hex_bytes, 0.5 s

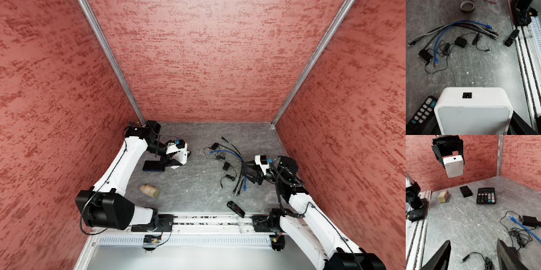R 211 590 268, -93 16 33, 35 10 93, 52. L -107 549 306, 70 71 2, 0 3 -100, 69. Camera 800, 1 77 64, 100 -1 0

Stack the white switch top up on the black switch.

60A96164366464086A74B51B7197C37FD5988036B1
